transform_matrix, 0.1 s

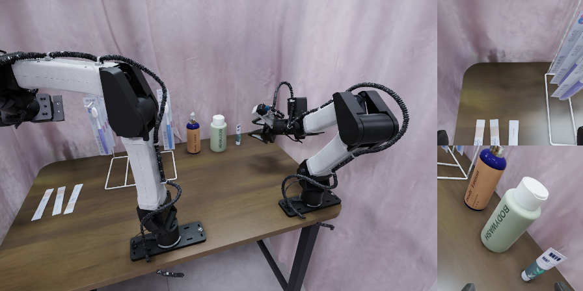R 293 -155 152, 74 61 -28, 66 -58 47, 56. L 279 507 300, 83 1 -56, 0 -100 -2, 94. Camera -458 237 559, 82 -27 -50, -32 -95 0
right matrix: -0.128 0.661 0.739 0.293 0.532 -0.583 0.614 -0.155 0.837 0.472 -0.277 0.152; gripper: 0.056
left matrix: 0.557 -0.004 0.831 0.279 -0.022 -1.000 0.010 0.507 0.830 -0.024 -0.557 0.300; gripper: 0.094

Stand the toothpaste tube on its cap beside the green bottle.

done
